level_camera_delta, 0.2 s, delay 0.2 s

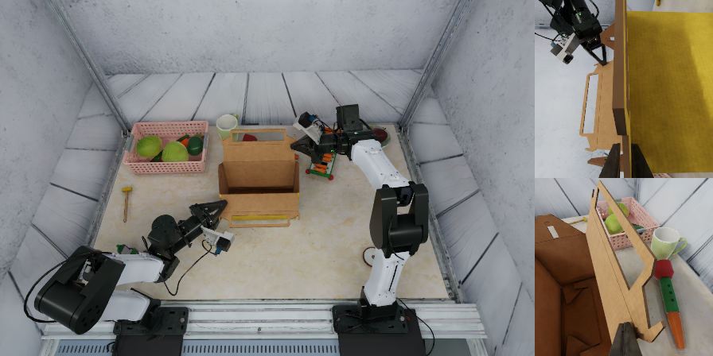R 71 723 595, -86 44 28, 31 1 95, 0. L -140 775 423, 74 3 67, -1 100 -4, 10. Camera 950, -1 83 55, 100 2 0

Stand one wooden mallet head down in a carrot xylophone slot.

R553502490495504499540 L500503500499500500518
